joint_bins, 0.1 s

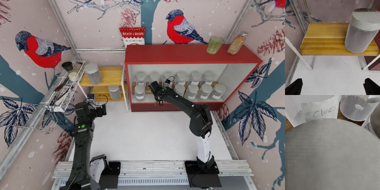R joints 36 120 107 -50 47 52, 470 -119 195, 68 -41 -61, -49 -87 4, 91. L joints 16 52 44 -19 14 6, 320 356 256, 90 1 -44, 2 -100 1, 91. Camera -123 66 883, 65 0 -76, -1 -100 0

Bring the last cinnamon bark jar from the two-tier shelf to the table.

130 126 131 122 129 131 255 120 135 143 117 113 120 255
